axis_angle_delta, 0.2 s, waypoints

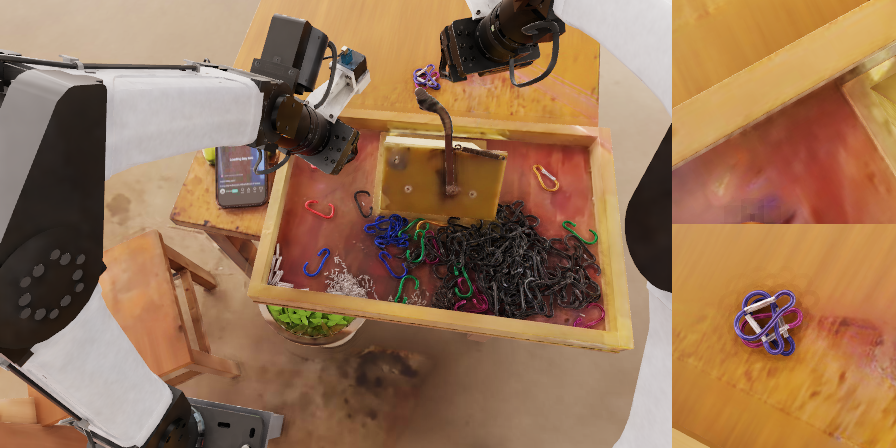R 520 -63 82, 36 28 -89, 43 -90 -11, 58. L 409 103 22, 40 -27 -88, -49 -87 5, 46. Camera 62 7 558, 38 14 -91, 16 -98 -8

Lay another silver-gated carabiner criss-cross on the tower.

right position: -3.2 -3.3 2.7; rotation: 0.01 0.24 -0.97 20.6; gripper: 5.9
left position: 4.5 -2.5 5.5; rotation: -0.08 -0.97 -0.24 4.3; gripper: 4.5
